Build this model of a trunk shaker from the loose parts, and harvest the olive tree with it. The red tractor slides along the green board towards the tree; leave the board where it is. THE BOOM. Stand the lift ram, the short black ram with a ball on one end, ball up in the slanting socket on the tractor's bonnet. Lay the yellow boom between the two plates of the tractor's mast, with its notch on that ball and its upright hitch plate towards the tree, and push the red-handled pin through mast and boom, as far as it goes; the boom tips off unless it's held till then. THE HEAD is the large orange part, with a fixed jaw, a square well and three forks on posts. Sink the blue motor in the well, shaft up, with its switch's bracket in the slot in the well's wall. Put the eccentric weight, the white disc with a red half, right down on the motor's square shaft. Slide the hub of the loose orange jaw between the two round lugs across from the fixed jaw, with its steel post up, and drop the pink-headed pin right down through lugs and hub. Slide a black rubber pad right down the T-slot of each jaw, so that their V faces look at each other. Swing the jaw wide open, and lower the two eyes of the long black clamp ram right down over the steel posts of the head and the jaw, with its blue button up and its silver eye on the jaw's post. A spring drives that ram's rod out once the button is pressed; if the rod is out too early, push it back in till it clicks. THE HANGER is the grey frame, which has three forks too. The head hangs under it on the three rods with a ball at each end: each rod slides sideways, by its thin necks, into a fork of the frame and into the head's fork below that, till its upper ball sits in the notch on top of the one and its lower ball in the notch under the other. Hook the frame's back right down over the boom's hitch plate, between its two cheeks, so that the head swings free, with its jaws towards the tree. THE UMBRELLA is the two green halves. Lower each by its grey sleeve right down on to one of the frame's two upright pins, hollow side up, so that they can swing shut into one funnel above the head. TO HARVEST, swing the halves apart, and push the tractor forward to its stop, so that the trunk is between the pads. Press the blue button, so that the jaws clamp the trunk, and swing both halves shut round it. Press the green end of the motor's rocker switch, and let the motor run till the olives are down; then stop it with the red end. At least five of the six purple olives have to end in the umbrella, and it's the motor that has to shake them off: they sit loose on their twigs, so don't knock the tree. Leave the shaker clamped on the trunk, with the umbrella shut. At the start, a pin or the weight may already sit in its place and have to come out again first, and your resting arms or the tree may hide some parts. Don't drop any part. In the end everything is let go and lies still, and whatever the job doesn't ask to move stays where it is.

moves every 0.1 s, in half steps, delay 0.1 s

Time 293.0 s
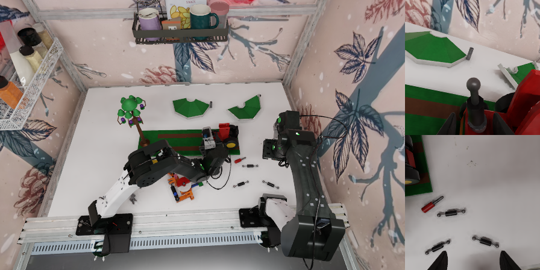C557 R567687352504594534599500486053 L511707387501517599595468504039

L495444472504502494500
L496440464504502494500
L500438454502512500500
L504436448498520506500
L526444451495544518500
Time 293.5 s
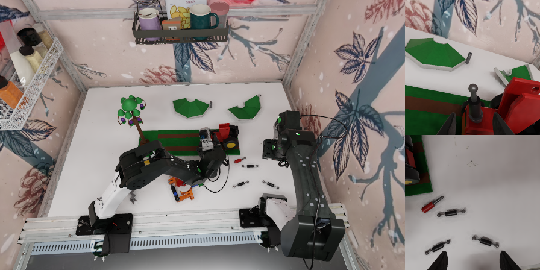C557 R567687352504594534599500486053 L509699380505516599594467501039

L550454454491566528500
L566474453488582538500
L576490451488590544500
L582508448488596546500
L578522447488598546500
